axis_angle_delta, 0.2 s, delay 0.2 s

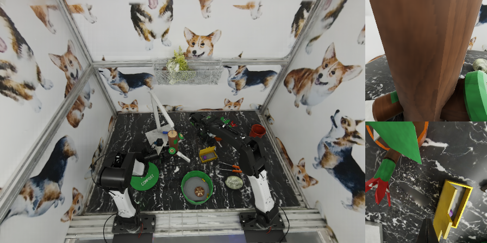R 393 -79 101, 21 -15 -97, -85 -52 -11, 0. L 336 118 134, 36 -93 -7, -93 -36 0, 50. Camera -129 70 893, 66 -1 -75, -2 -100 -1

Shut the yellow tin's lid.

right position: -2.2 -0.6 -1.6; rotation: 0.76 -0.58 -0.29 3.5
left position: 0.0 0.0 0.0; rotation: 0.08 -0.29 0.95 0.1; gripper: 3.9
